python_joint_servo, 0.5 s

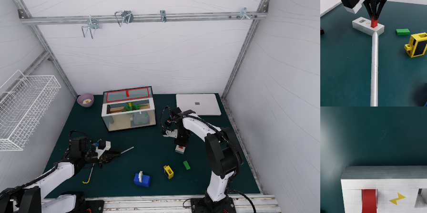R joints 22 103 73 -61 0 -45, 295 -186 63, 0 -1 -100, 92 -40 1, 12. L joints -2 65 20 -1 68 42, 213 145 125, 24 -93 -26, -97 -25 0, 16. Camera -129 -75 856, 67 0 -74, -2 -100 -2
right.servo_j([0.385, 1.793, 1.276, -1.065, 0.006, -0.793])
right.gripper.move(0.012)
left.servo_j([-0.028, 1.143, 0.345, -0.012, 1.191, 0.732])
left.gripper.move(0.016)

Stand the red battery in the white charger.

right.servo_j([0.383, 1.815, 1.251, -1.030, 0.002, -0.791])
right.gripper.move(0.000)
left.gripper.move(0.000)
